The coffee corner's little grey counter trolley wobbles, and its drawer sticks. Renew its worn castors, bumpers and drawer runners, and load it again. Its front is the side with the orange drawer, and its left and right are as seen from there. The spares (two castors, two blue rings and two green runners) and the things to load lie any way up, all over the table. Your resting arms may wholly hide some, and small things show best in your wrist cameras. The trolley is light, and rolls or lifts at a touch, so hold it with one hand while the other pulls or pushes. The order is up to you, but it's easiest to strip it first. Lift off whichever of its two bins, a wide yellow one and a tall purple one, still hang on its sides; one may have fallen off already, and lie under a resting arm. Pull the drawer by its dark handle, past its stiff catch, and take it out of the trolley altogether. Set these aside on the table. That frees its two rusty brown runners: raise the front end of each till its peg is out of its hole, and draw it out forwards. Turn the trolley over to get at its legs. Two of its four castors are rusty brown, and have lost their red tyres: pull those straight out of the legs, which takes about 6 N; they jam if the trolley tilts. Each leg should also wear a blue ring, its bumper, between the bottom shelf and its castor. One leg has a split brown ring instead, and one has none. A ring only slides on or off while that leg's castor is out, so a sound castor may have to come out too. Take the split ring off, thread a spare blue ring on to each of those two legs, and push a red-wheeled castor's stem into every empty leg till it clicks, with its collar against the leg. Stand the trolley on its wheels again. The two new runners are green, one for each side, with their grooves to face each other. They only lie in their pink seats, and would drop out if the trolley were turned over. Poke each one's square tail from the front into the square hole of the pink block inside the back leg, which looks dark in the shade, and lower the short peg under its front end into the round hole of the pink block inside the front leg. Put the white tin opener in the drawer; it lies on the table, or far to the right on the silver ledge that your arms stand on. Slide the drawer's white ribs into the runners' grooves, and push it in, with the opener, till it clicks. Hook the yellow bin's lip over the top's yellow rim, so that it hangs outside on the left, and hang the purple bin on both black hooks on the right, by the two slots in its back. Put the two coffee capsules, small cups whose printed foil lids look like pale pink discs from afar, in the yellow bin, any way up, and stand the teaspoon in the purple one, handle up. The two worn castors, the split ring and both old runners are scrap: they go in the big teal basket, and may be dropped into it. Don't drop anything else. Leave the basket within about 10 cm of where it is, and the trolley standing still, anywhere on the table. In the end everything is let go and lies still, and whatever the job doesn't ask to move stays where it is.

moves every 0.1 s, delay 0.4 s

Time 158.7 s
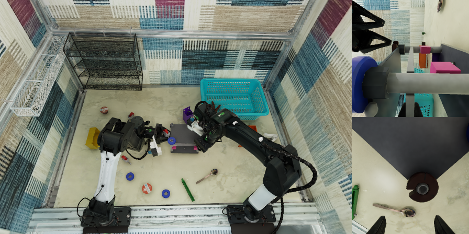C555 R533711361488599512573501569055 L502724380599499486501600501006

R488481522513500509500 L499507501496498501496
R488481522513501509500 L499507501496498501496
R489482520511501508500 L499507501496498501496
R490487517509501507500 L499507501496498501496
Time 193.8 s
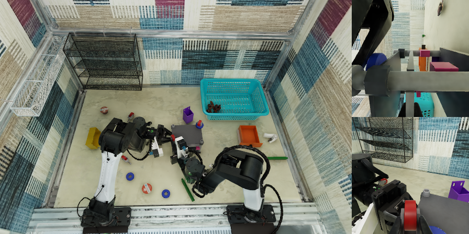C555 R499710369459500591591500541019 L504724378599499484501600500006

L491507507496496501496
L491507507496496502496
L491507507496496502496
L491506507497496501496
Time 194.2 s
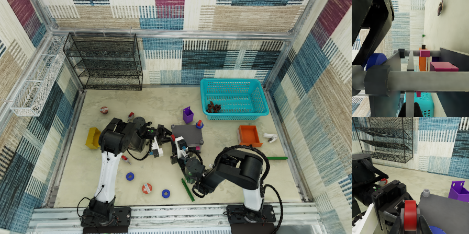C555 R499710369459499591591501541019 L504724378599499484501600500006

L491506507497496501496
L491506507497496501496
R501501500500500500514 L491507507496496501496
R501501500500500500508 L491507507496496501496
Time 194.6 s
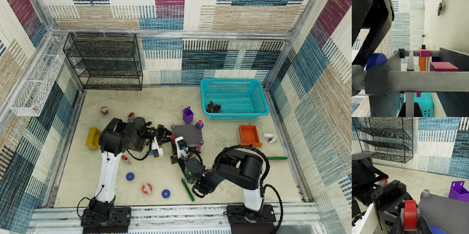C555 R499710369459499591591501541019 L504724378599499484501600500006

R501501500500500500507 L491507507496496501496
L491506507496496501496
L491506507496496502496
L491506507496496502496
L491506507497496501496
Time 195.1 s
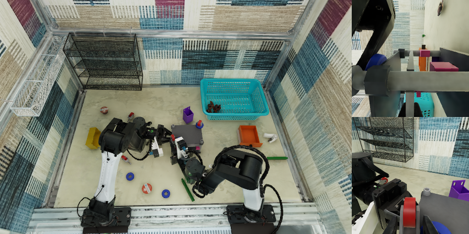C555 R499711369459500591591500541028 L504724378599499484501600500006

R501493496 L491506507497496501496
R502487491 L491506507497496501496
R505480485499498499500 L491507507496496501496
R508472480498498498500 L491507507496496501496
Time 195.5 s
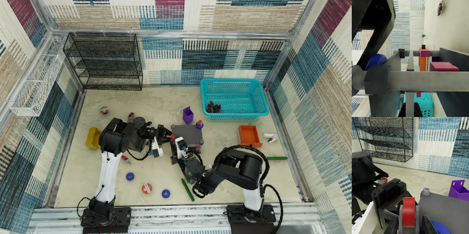C555 R499711369459500591591500541028 L504724378599499484501600500006

R507468485494494496528 L491507507496496501496
R504465493491490496528 L491507507496496501496
R501470498488487494516 L491507507496496501496
R498479499486484491500 L491507507496496502496
